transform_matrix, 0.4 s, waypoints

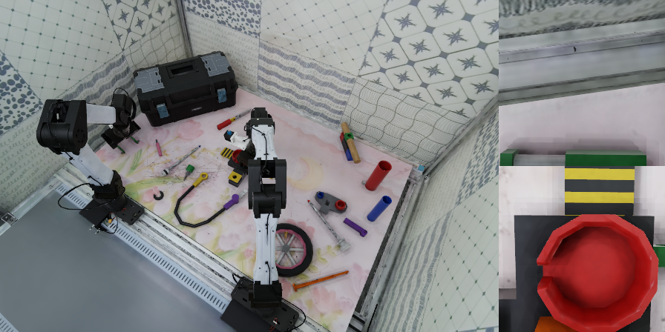R 388 7 50, 0 31 -95, 100 5 1, 57. L 221 511 25, 8 51 -86, 99 -14 1, 87. Camera -131 -339 964, 46 30 -84, 54 -84 0
right matrix: -0.055 0.998 -0.003 0.388 0.948 0.053 0.314 0.007 0.313 0.014 -0.950 0.050; gripper: 0.057
left matrix: 0.118 0.990 0.079 0.221 0.851 -0.142 0.506 0.511 0.512 0.008 -0.859 0.025; gripper: 0.087

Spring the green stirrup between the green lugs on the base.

right matrix: -0.055 0.998 -0.004 0.388 0.948 0.054 0.315 0.007 0.314 0.014 -0.949 0.050; gripper: 0.058
left matrix: 0.138 0.987 0.076 0.217 0.858 -0.158 0.490 0.512 0.495 -0.003 -0.869 0.013; gripper: 0.088
